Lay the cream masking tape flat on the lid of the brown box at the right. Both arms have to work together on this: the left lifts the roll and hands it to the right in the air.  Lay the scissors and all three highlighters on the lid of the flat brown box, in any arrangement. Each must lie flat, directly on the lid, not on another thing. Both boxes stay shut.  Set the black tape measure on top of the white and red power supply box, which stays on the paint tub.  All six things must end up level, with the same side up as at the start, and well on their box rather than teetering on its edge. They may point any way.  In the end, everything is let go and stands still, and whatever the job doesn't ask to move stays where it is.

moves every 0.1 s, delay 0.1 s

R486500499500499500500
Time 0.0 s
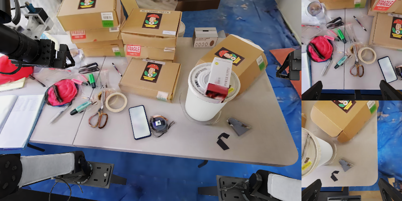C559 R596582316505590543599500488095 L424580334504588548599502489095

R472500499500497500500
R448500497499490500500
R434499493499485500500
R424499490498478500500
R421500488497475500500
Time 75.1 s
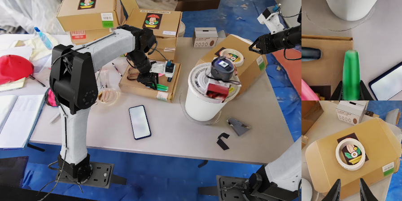C559 R600605374479576561595501531032 L499634347539590481473492404027

L514502514506501492500
L514500512506501492500
L513496512505501492500
L512496510504501493500
L511496508504501494500
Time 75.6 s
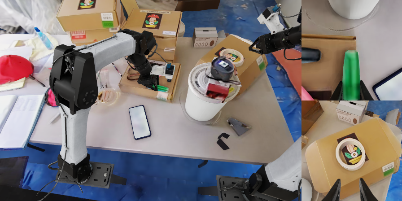C559 R600605374479576561595501531032 L499636348540590483473493404027

L511496508504501494500
L511496508504501494500
L511496509504501494500
L510496508503501494500
L507496506502501496500
L504497503
L503498501
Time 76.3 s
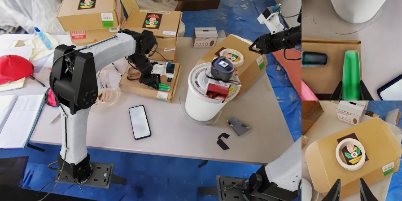C559 R600605374479576561595501531032 L502636349544589485472497404027

L502497501
L501496502
L500497502
L500498501
hold
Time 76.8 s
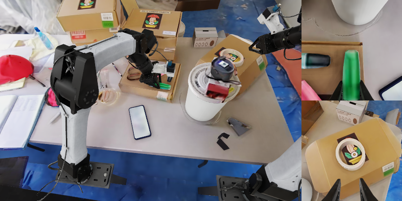C559 R600605374479576561595501531032 L502636350545588485472498404027

hold
hold
L499500500500500500515
L499500500500500500515
L500500500500500500510
hold
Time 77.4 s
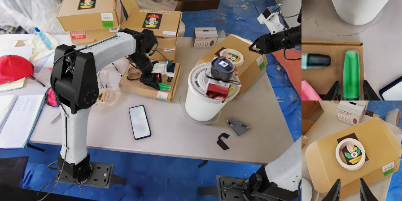C559 R600605374479576561595501531032 L502635350545588485471499404040

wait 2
L499487499
L500473499
L492457490
L483449478
L472452464
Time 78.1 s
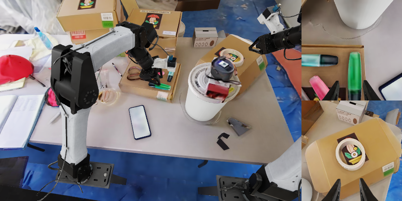C559 R600605374479576561595501531032 L503629351545588486471500404040

L466450458
L465458458
L467469462
L474481470
L479487475
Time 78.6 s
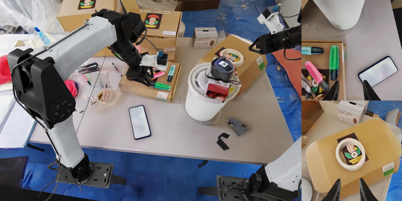C559 R600605374479576561595501531032 L493613338545588486471500404040

L485491483
L490493488
L493494491
L493495493
L494495493
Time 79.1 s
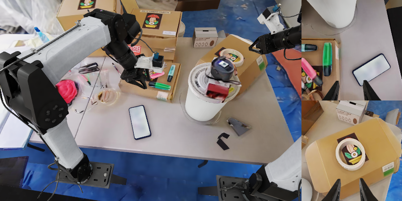C559 R600605374479576561595501531032 L490612335545588485471498404040

L494494493
L495494494
L497495496
L498499498
hold
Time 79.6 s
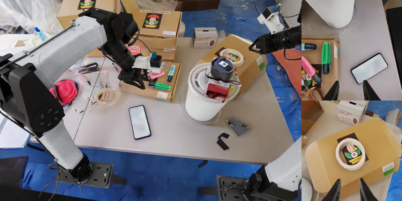C559 R600605374479576561595501531032 L488610333545588486471499404040

L500502500
hold
hold
hold
hold
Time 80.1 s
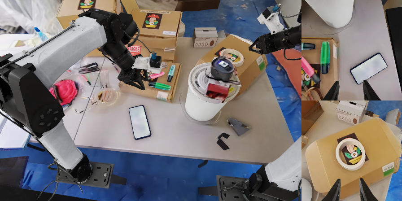C559 R600605374479576561595501531032 L488610333545588485471499404040

hold
hold
hold
hold
hold
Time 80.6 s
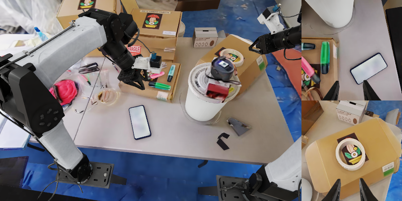C559 R600605374479576561595501531032 L488610333545588485471499404040

hold
hold
hold
hold
hold
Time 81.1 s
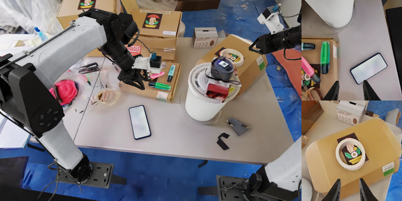C559 R600605374479576561595501531032 L488610333545588485471499404040

done
